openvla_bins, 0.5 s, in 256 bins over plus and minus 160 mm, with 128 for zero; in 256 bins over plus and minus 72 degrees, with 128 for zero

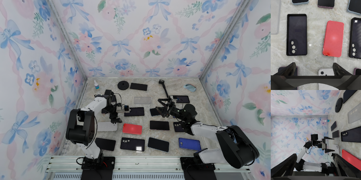R 151 95 786, -87 -39 31, 0 63 78, 91. L -106 191 890, 49 55 68, 1 77 -63, 91. Camera 885, 0 -63 -78

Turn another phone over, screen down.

128 128 128 128 128 128 255 42 81 166 129 123 122 255
